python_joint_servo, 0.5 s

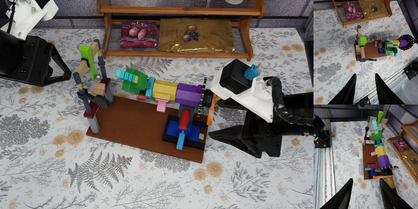R joints 28 53 54 -46 -27 -35, 197 -114 237, 35 70 -63, 93 -34 14, 60. L joints -17 74 84 -68 15 -1, 277 174 268, 40 -39 -83, -40 -89 23, 44. Camera -30 4 590, 59 -2 -81, -2 -100 1
right.servo_j([0.491, 0.917, 0.950, -0.803, -0.468, -0.611])
right.gripper.move(0.060)
left.servo_j([-0.301, 1.299, 1.466, -1.194, 0.264, -0.022])
left.gripper.move(0.044)

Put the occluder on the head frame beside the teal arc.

right.servo_j([0.366, 0.875, 0.826, -0.506, -0.736, -0.768])
left.gripper.move(0.043)
